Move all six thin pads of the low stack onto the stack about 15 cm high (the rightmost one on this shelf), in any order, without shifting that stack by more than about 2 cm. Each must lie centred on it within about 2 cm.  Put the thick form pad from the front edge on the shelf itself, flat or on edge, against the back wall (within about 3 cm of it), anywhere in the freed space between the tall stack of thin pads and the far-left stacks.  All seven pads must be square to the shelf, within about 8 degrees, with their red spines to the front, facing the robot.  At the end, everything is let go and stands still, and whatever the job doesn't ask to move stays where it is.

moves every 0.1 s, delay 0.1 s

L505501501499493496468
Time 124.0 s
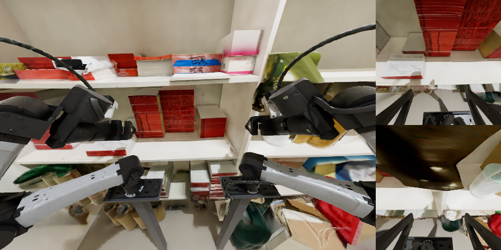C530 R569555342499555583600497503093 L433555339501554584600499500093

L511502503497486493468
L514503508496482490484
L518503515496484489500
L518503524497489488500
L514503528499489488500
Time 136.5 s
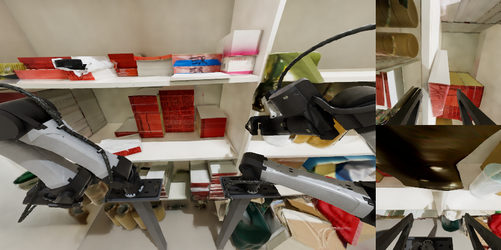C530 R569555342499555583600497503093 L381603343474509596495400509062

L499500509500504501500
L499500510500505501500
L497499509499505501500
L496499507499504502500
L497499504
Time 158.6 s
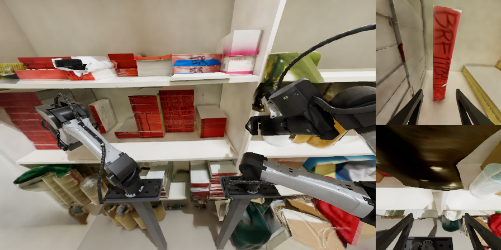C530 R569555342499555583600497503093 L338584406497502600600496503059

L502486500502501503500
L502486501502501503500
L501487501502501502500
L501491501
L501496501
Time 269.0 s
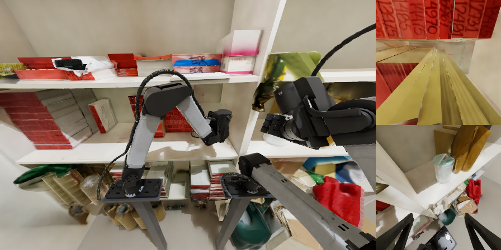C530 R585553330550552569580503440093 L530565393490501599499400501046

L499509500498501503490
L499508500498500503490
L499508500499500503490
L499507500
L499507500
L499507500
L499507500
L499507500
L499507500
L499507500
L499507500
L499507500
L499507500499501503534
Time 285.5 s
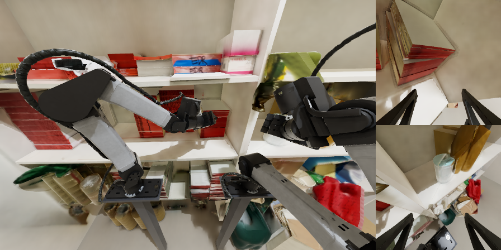C530 R585553330550552569580503440093 L526564376565531570571443459079

L459508511484477492500
L469511509488482496500
L471513508488484497500
L473513508488485498500
L471512508489485497500
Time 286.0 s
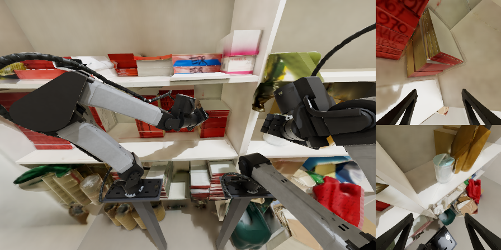C530 R585553330550552569580503440093 L516563378555535576569430482079

L477509506492488499500
L480509506493489499500
L482510506494490500500
L481510506494490500500
L481508506494490500500
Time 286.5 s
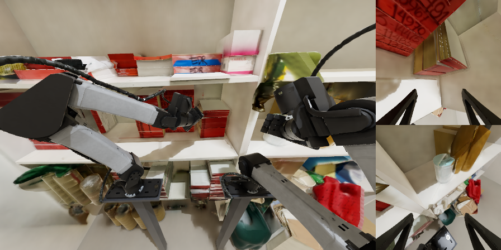C530 R585553330550552569580503440093 L510563378549539578566425496079

L482508506494490500500
L482508506494490501500
L484507506496491501500
L487505506497493502500
L490503506499494502500
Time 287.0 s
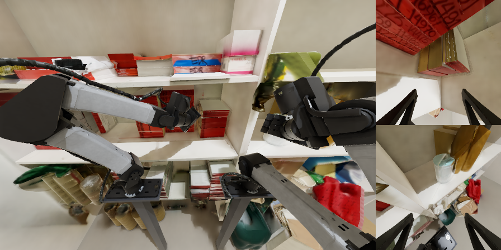C530 R585553330550552569580503440093 L506564378545542579564423505079

L492503506499495502500
L493503506500495502500
L493502506500495502500
L494502505500496502500
L496502504500497502500
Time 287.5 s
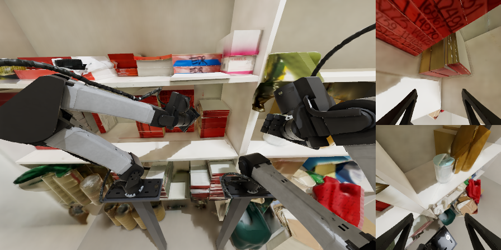C530 R585553330550552569580503440093 L505565379542543580564423507079

L499501503
hold
L502499501
L502497500
L502497500
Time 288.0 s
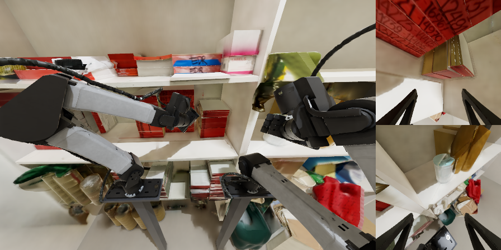C530 R585553330550552569580503440093 L504566380540544581565425509079

L501498500
hold
hold
hold
hold
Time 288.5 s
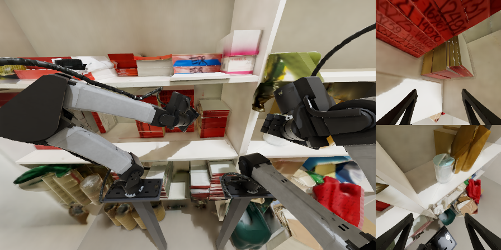C530 R585553330550552569580503440093 L504565380540544581565424509079

hold
hold
hold
hold
hold
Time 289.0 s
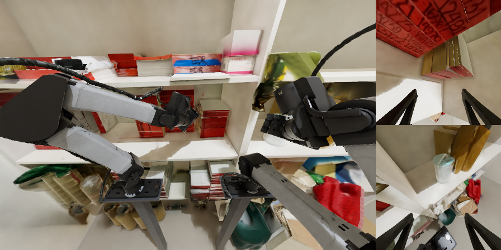C530 R585553330550552569580503440093 L504565380540544581565424509079

hold
hold
hold
hold
hold
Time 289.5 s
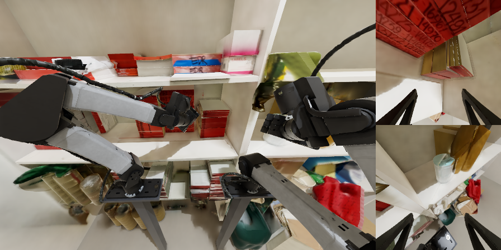C530 R585553330550552569580503440093 L504565380540544581565424509079

done
